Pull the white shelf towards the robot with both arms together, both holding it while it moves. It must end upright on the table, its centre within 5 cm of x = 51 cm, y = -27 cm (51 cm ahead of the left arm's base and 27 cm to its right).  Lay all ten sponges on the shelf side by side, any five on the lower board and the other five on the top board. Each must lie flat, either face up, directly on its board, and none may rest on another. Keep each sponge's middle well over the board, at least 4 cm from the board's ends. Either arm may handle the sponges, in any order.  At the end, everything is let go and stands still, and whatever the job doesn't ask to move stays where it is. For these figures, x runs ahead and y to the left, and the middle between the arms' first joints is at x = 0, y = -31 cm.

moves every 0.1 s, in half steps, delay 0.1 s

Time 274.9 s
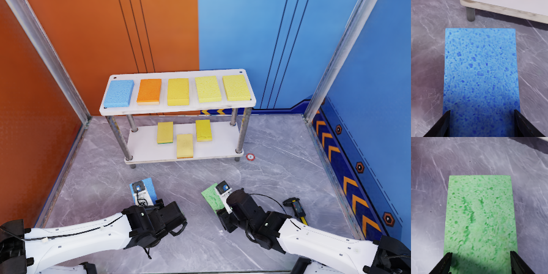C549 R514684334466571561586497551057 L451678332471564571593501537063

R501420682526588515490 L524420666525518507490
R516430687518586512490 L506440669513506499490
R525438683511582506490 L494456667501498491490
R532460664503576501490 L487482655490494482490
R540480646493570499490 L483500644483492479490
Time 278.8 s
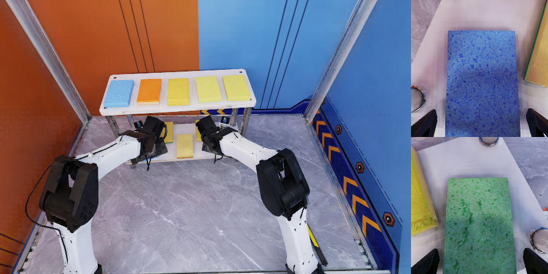C549 R518683393519579558595499470091 L440685385476584548590501544096

R485456450506498500500 L514446470515500505500
R477454421 L521436463519500503500
R476452402506500500500 L523436456518500501500
R476452397507502501500 L522442454516498502500
R480454400506504500500 L521446452513498501500
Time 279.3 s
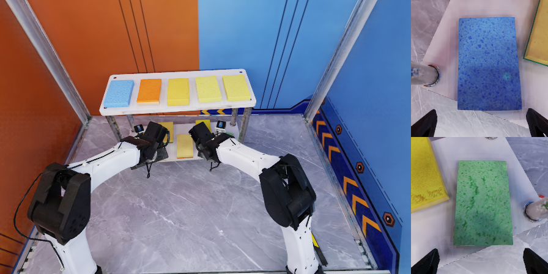C549 R512677380518577561596499473091 L443679376474581553590502543096

R492456423506504500500 L520448461511498500500
R505454444507506497500 L518450464507498501500
R518460475507506497500 L512454477
R524464494507506495500 L511458485
R523474499505504496500 L506462493
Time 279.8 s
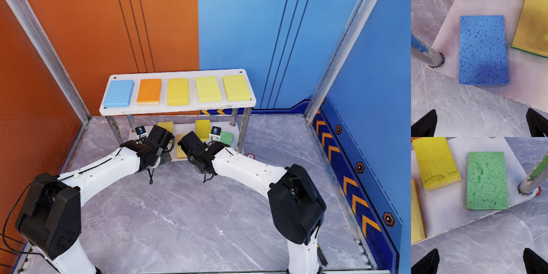C549 R509671372518574564596500472091 L446674371473579555590501543096

R517478495 L506462500
R516480496 L504466500
R513480495 L504470500
R513480495 L506468500
R513482495 L507468501
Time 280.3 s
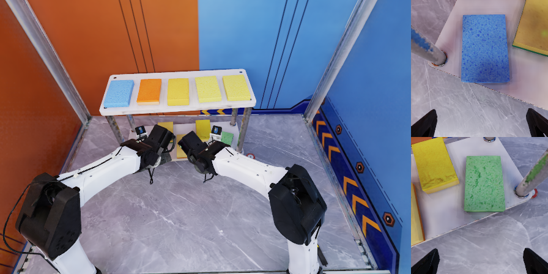C549 R510670372520573565596500472091 L446673371472579554590502544096

R511488495 L507472501
R507496497 L503478501
R503506497 L500488500
R501510497
R501510497
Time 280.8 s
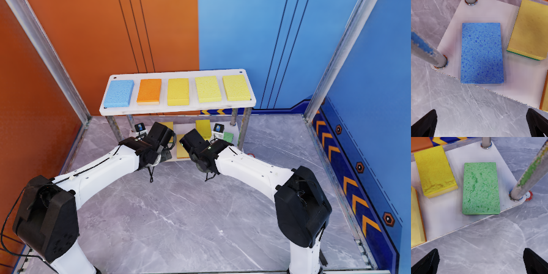C549 R511667371520572566596500471091 L447669371473578556590500543096

R499510498
R499508498
R498504501
R498504501
R498504501
R498504501
R498504501
R496502502
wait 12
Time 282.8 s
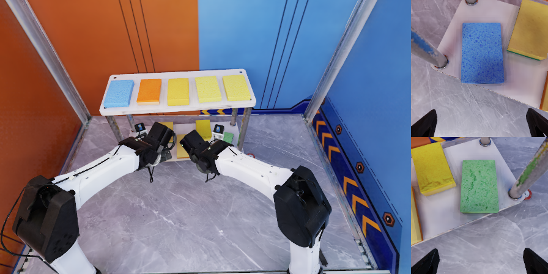C549 R511669371521573565596499471091 L447669371473578556590500544096

hold
hold
hold
hold
hold
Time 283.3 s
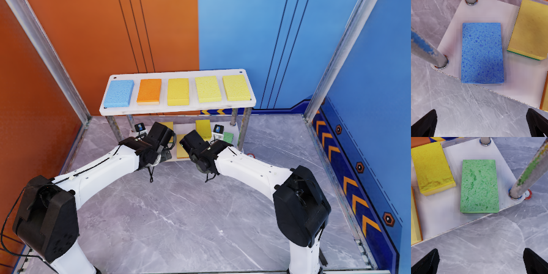C549 R511669371521573565596499471091 L447669371473578556590500544096

done
